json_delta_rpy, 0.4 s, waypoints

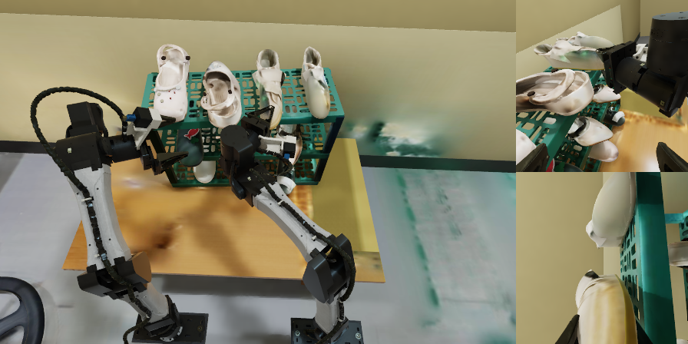R 463 -32 435, 87 -49 3, 3 -1 -100, 40. L 350 185 465, 47 -86 -21, -88 -43 -20, 93. Camera -89 -14 998, 55 1 -83, 4 -100 2

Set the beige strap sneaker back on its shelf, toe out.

{"right": {"position": {"x": 8.9, "y": 2.1, "z": -47.8}, "rotation": {"roll": -7.4, "pitch": 7.5, "yaw": -1.4}, "grip": 0.85}, "left": {"position": {"x": 0.0, "y": -0.3, "z": 0.3}, "rotation": {"roll": 0.0, "pitch": -0.1, "yaw": 0.0}}}
